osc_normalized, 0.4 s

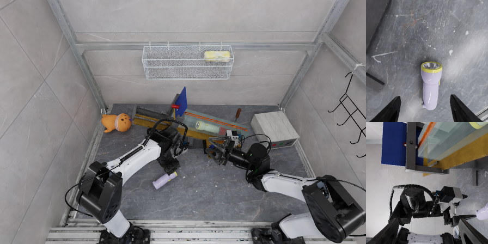R 299 -40 239, 44 90 4, 1 4 -100, 80. L 277 134 107, 13 -8 -99, -77 -63 -6, 68. Camera -114 72 896, 63 0 -77, -1 -100 0

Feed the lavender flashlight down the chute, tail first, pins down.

[0.000, 0.000, 0.000, 0.000, 0.000, 0.000, -0.73, -0.002, -0.002, -0.003, -0.001, -0.002, -0.014, -0.46]
